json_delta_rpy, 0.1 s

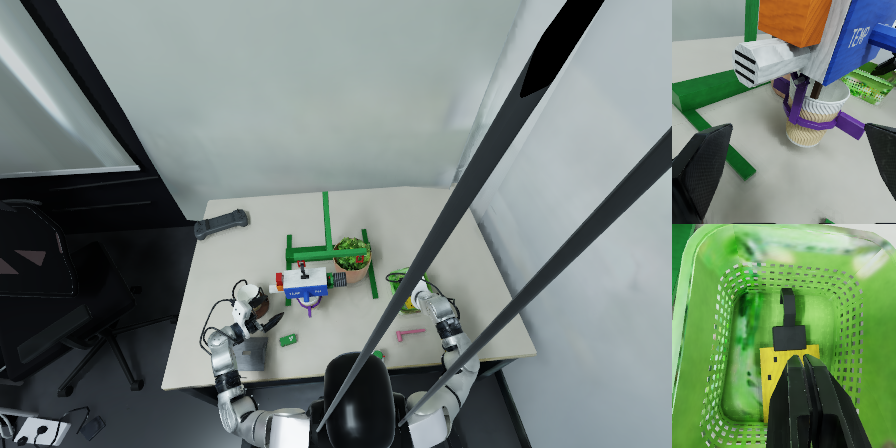R 389 -237 64, 62 -2 -79, 18 -97 16, 0. L 330 218 152, 64 -75 -14, -73 -66 19, 82. Camera -59 41 1023, 62 -3 -78, -6 -100 -1

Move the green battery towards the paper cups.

{}
